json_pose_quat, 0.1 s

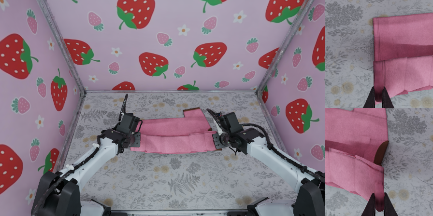R 315 -203 140, 52 4 -86, 21 -97 8, 12. L 319 202 138, 52 -2 -85, -3 -100 0, 11. Camera -127 62 909, 63 0 -77, -1 -100 0
{"right": {"position": [0.315, -0.203, 0.140], "rotation": [0.012, 0.957, 0.112, 0.268], "gripper": 0.012}, "left": {"position": [0.319, 0.202, 0.138], "rotation": [0.005, 0.962, -0.013, 0.272], "gripper": 0.011}}

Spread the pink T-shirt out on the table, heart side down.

{"right": {"position": [0.276, -0.202, 0.107], "rotation": [-0.016, 0.988, 0.109, 0.105], "gripper": 0.000}, "left": {"position": [0.281, 0.205, 0.100], "rotation": [0.000, 0.995, -0.009, 0.103], "gripper": 0.000}}
